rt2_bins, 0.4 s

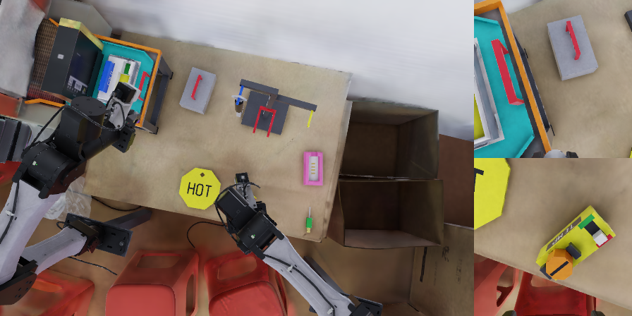R 200 -14 115, 2 12 -99, 40 -91 -11, 46. L 362 304 265, 58 -17 -80, -30 -95 -2, 15. Camera 290 26 1010, 6 2 -100, 28 -96 0

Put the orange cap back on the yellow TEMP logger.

0 128 128 127 127 128 128 126 128 129 128 127 128 129 255
